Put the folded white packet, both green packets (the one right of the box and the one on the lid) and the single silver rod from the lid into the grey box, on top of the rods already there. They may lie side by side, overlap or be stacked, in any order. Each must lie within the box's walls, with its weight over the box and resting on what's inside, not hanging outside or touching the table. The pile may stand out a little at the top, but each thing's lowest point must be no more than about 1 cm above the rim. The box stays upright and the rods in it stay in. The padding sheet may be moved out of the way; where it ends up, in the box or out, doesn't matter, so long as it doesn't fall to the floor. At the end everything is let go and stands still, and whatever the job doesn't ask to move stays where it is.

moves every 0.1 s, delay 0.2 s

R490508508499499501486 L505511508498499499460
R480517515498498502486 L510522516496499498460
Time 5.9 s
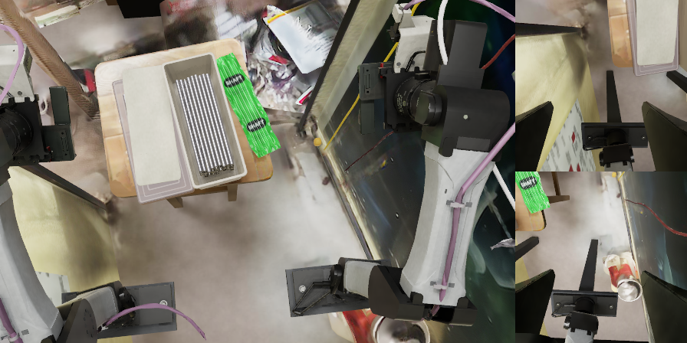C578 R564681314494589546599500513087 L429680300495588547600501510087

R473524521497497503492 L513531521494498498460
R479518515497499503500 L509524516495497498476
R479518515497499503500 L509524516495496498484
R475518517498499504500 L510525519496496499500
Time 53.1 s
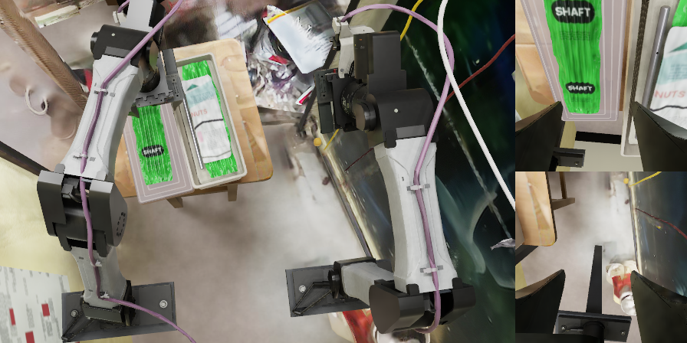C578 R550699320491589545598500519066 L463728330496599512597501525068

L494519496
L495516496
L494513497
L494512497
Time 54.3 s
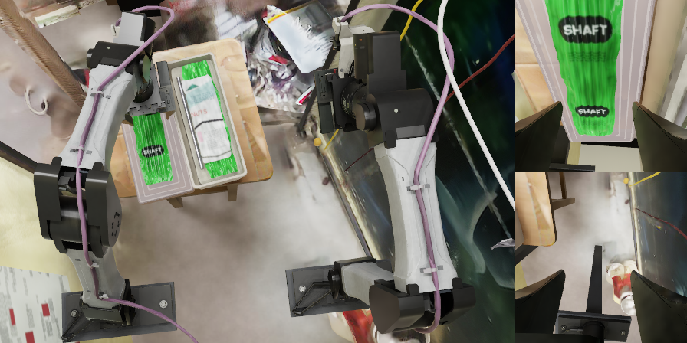C578 R550699320491589545598500519066 L458740329496599512598501522068

L494504498
L495503498
L497502498
hold
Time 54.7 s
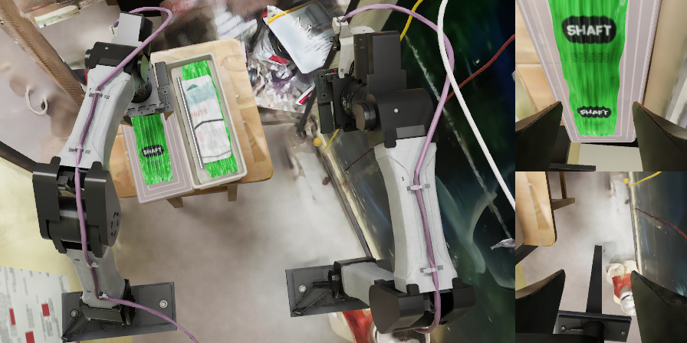C578 R550699320491589545598500519066 L457741329496599511597501522068

hold
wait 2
L499508500
L499514500
L498517498
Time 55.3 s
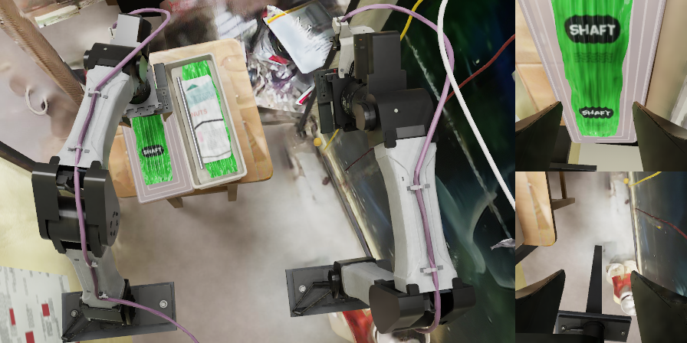C578 R550699320491589545598500519066 L457741329496599511597501523068

L499512498
L499511498
L499511499
L499513498
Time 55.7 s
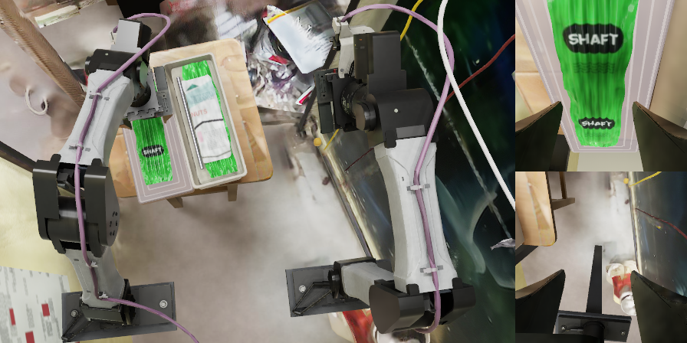C578 R550699320491589545598500519066 L456745329496599512597501523068

L499513498
L499514498
L499514498
L499513498
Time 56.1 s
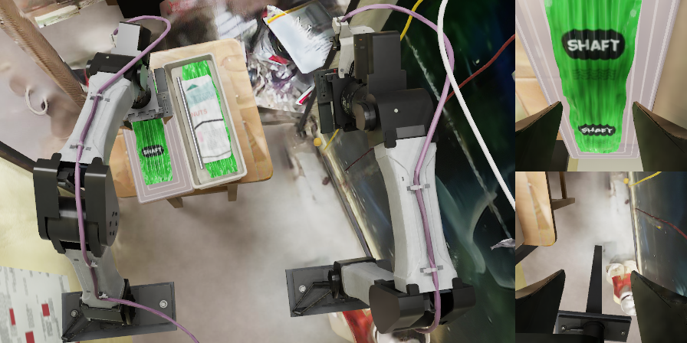C578 R550699320491589545598500519066 L456747329497599513597500523068

L499512497
L500510497
L500510497
L500509498
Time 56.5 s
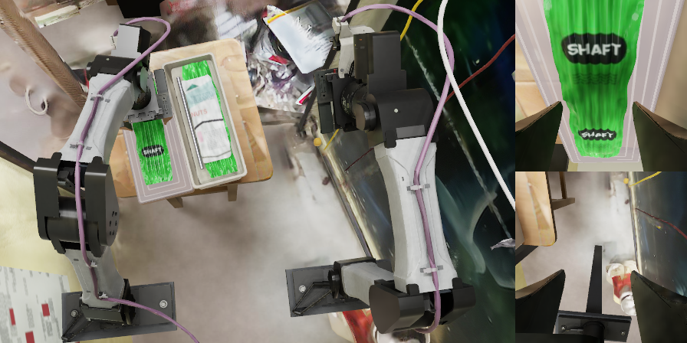C578 R550699320491589545598500519066 L456749329497599513597500523068

L500509498
L500509498
L500508498
L500505499
L500502499
hold
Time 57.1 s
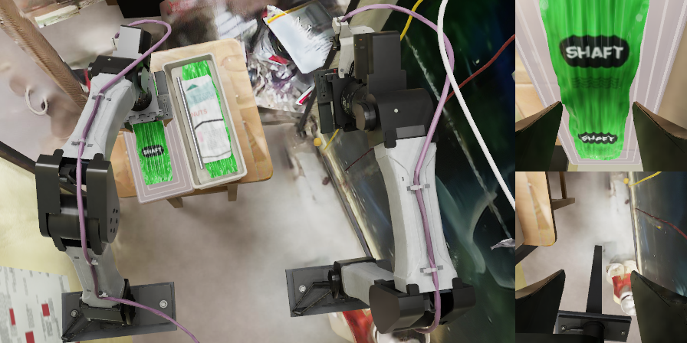C578 R550699320491589545598500519066 L456751328496599511597501523068

hold
L500501500500500500460
L500501500500500500460
L500501500500500500460
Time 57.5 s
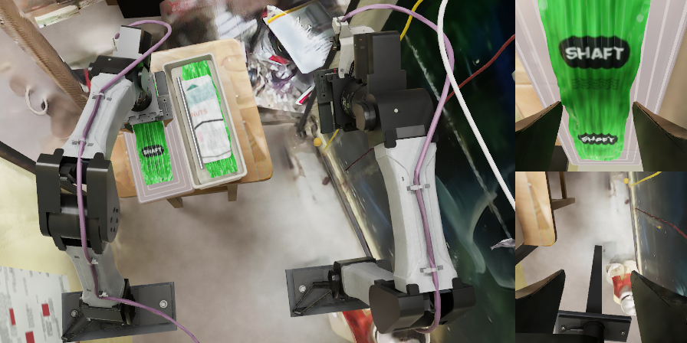C578 R550699320491589545598500519066 L456751328497599511597501523061

L499501500500500501460
L500501500500500501460
hold
hold
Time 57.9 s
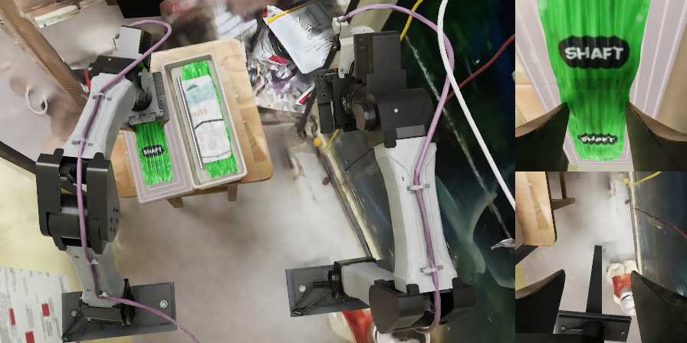C578 R550699320491589545598500519066 L456751328497599511597501523054

L501479500
L500458500
L502437504
L504423515507500499490
L521426520511499499490
L536436517510499499490
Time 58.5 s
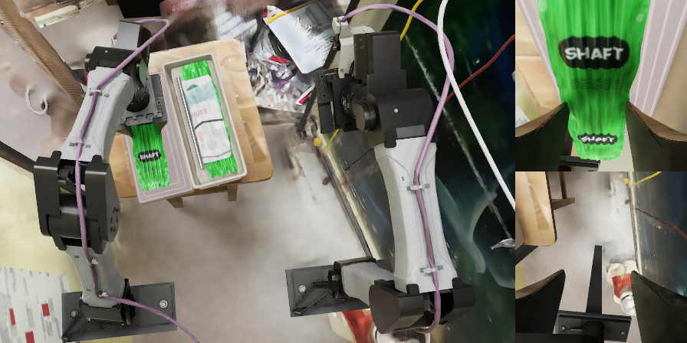C578 R550699320491589545598500519066 L456743325496600503597503522054

L547457512508497499490
L553473510507497499490
L549483507505495500490
L545485505504494500490
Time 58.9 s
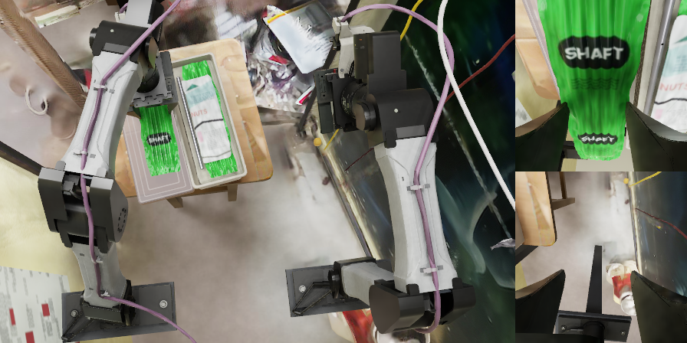C578 R550699320491589545598500519066 L465728329497600508598501522054

L543483507506493500490
L539481508507494500490
L531481507506494500490
L520488506506495500490
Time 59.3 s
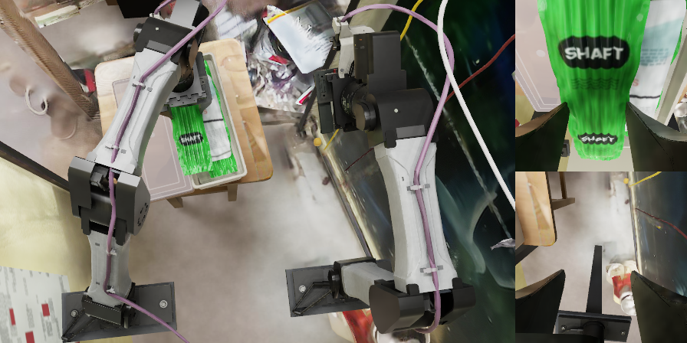C578 R550699320491589545598500519066 L479729329496600506597502524054

L511494505506496500490
L507497503505497500490
L506499500504498500490
L506497499504499500490
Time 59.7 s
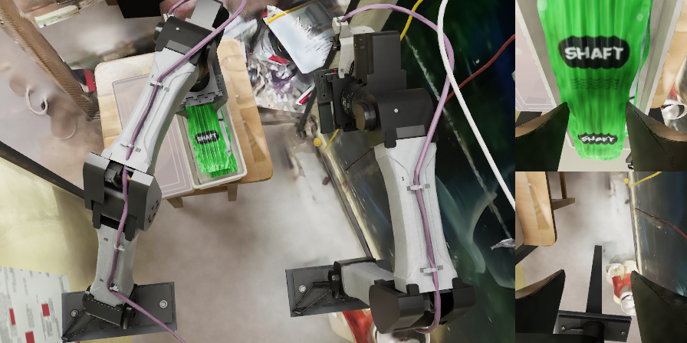C578 R550699320491589545598500519066 L485731330496600507596502527054

L507493499504499500490
L506490499505499500490
L506491499505499500490
L505493499504499500490
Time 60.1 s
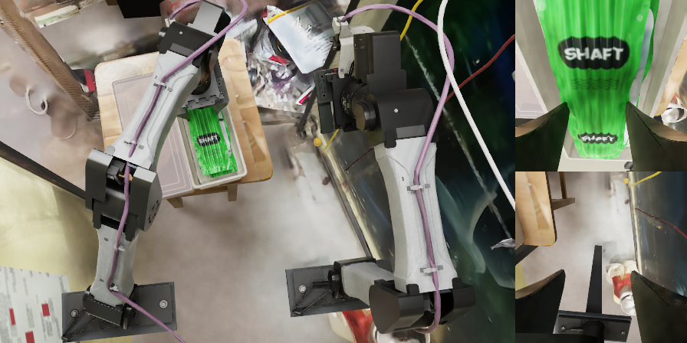C578 R550699320491589545598500519066 L485735330495600507596503528054

L505494499504499500490
L505493499503499500490
L505493499503499500490
L505493499
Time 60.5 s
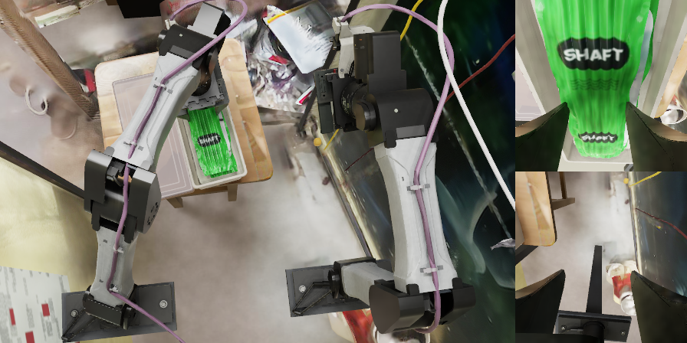C578 R550699320491589545598500519066 L486735330496600508596502528054

L505493499
L505493499
L505493499
L505493499
L505493499
L504493499
L504494499
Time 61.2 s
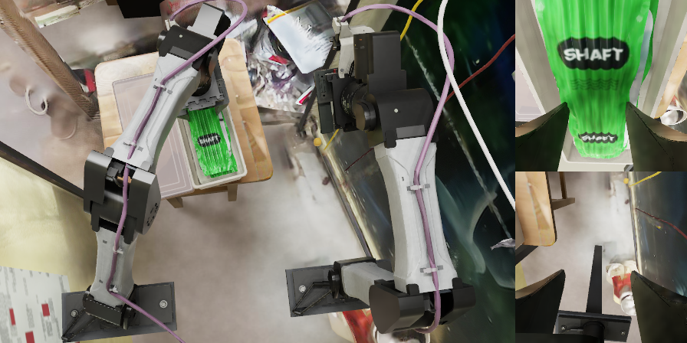C578 R550699320491589545598500519066 L486735331495600509596502528054

L504494499
L503494500
L502494500
L500495500
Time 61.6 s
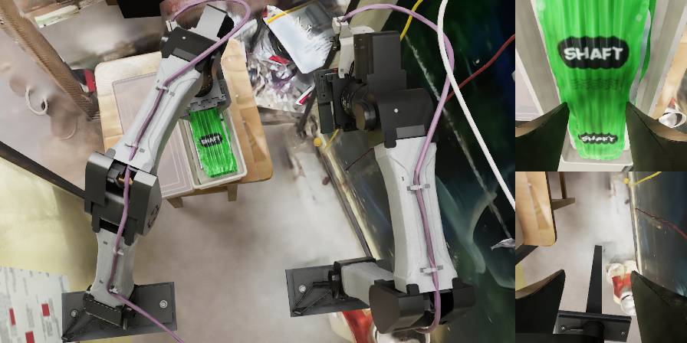C578 R550699320491589545598500519066 L486735330494599510596503529054

L500495501
L499495501
L499495501
L499495501
L499495501
L499496501
L499496501
L499496501
L499498501
hold
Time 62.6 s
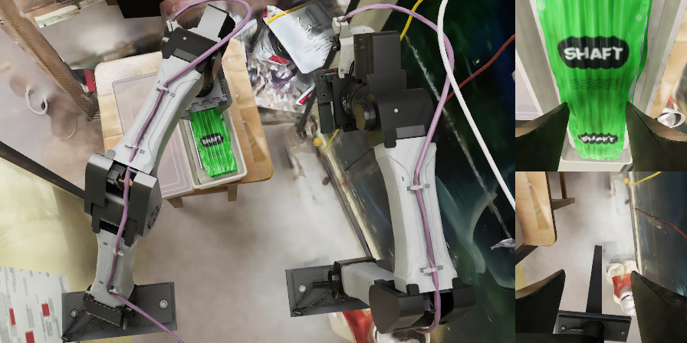C578 R550699320491589545598500519066 L487734330495599510596502529054

hold
hold
L499499501500500500515
L500499501500500500515
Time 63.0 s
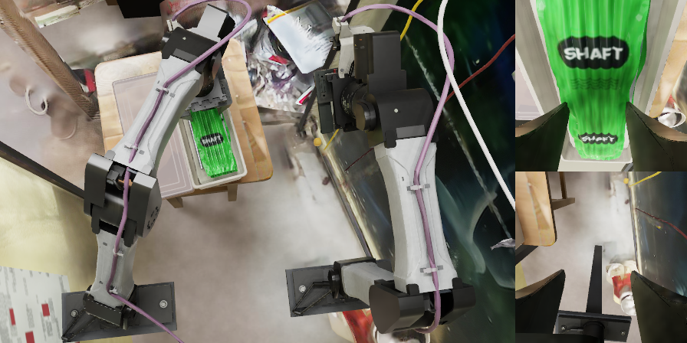C578 R550699320491589545598500519066 L487734330495599510596502529054

L500499501500500500514
L500503501
L499508499
L499509499
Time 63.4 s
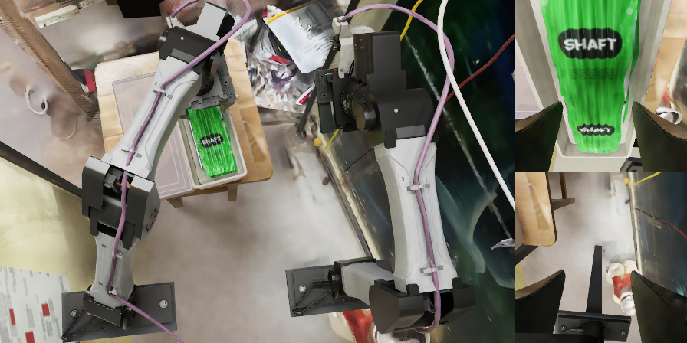C578 R550699320491589545598500519066 L488732331497599513596500528068

L499509499
L497487499
L495465498
L482457498503500501500
L468463497507500501500
L456473490506500503500
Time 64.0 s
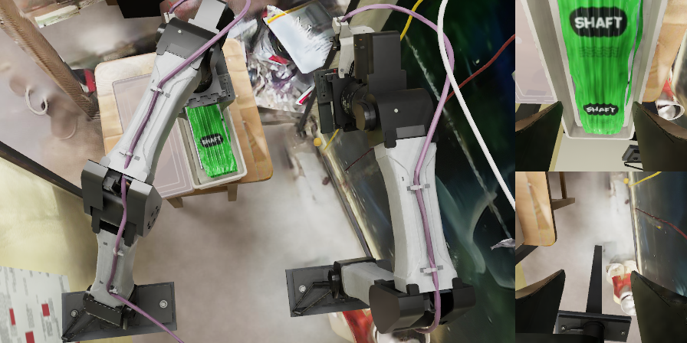C578 R550699320491589545598500519066 L487726329495599510596502528068

L451474487506499503500
L456478488506500504500
L469488493504500504500
L474494494503501504500
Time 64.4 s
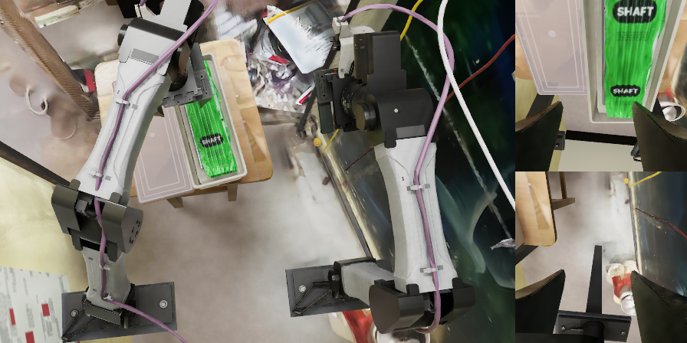C578 R550699320491589545598500519066 L476713326496598517596499529068

L476496494502500503500
L475495493502500503500
L477493495503499503500
L481495495502500503500
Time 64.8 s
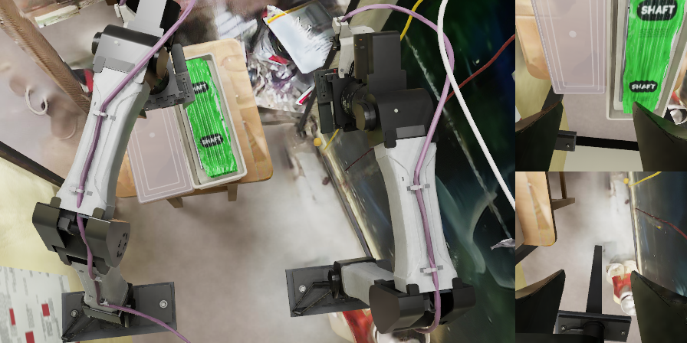C578 R550699320491589545598500519066 L470710325495598520596499528068

L483497496502499503500
L484499496501499503500
L484498497501499503500
L484498497502499503500
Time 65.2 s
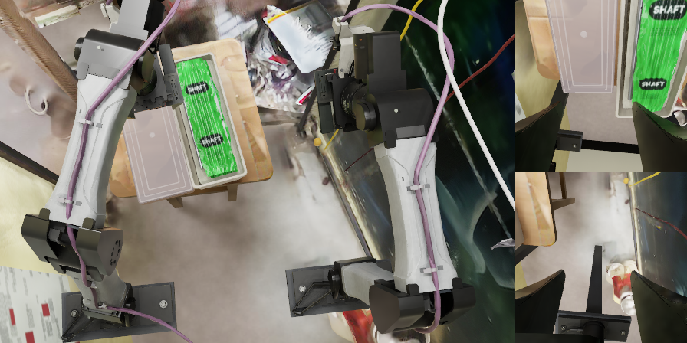C578 R550699320491589545598500519066 L465707323495597522596499527068

L485498496502499502500
L488499496
L490500498
L492502499
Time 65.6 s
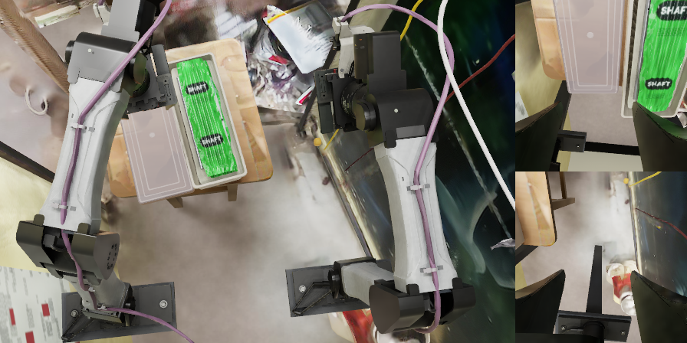C578 R550699320491589545598500519066 L462706323494597524596499527068

L493503499
L493503499
L493503499
L494502499
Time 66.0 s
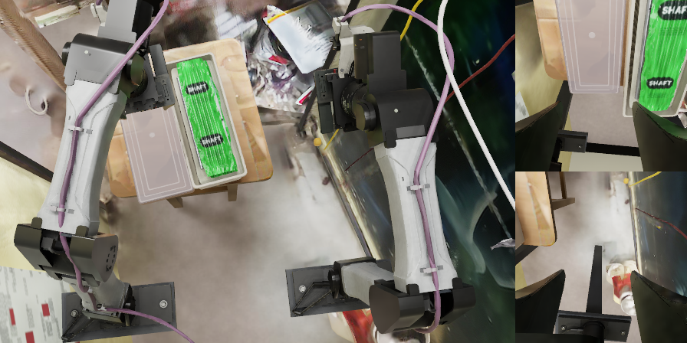C578 R550699320491589545598500519066 L462706322494597524596499527068

L496500499
L498499499
hold
hold
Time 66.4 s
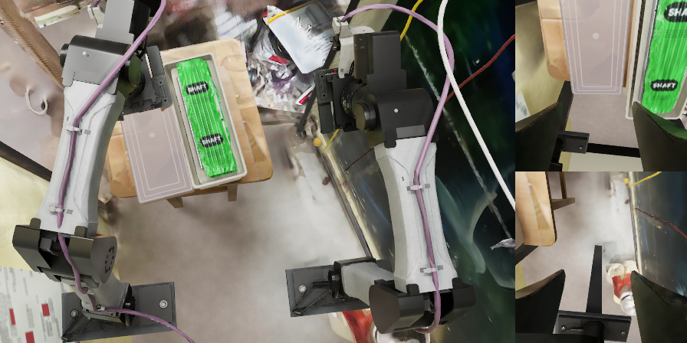C578 R550699320491589545598500519066 L460706322493597524596500528068

hold
hold
hold
hold
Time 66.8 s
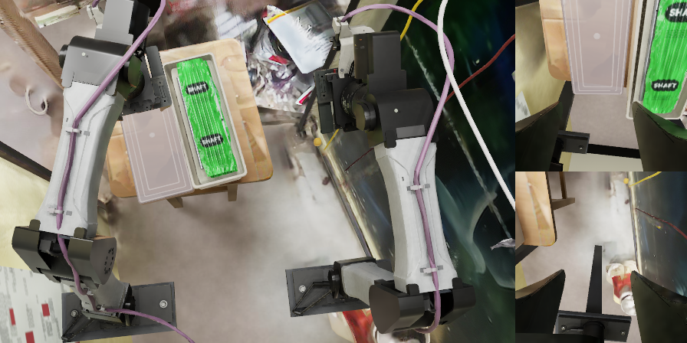C578 R550699320491589545598500519066 L460706322493597524596500528068

hold
hold
hold
hold
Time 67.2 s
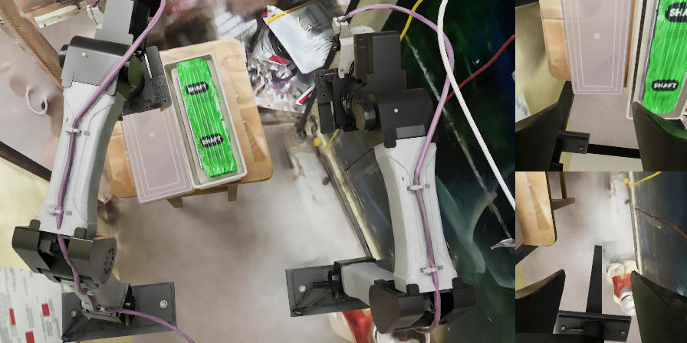C578 R550699320491589545598500519066 L460706322493597524596500528068

hold
hold
hold
hold
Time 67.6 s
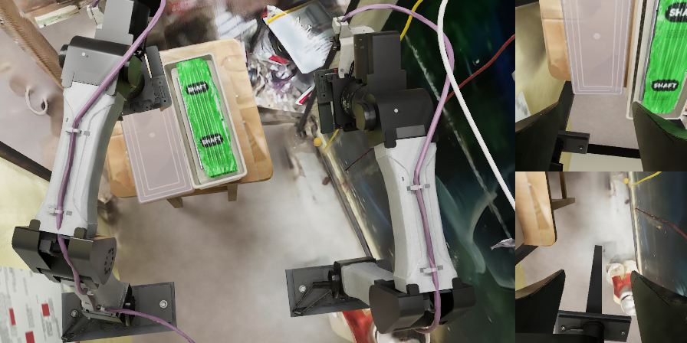C578 R550699320491589545598500519066 L460706322493597524596500528068

done
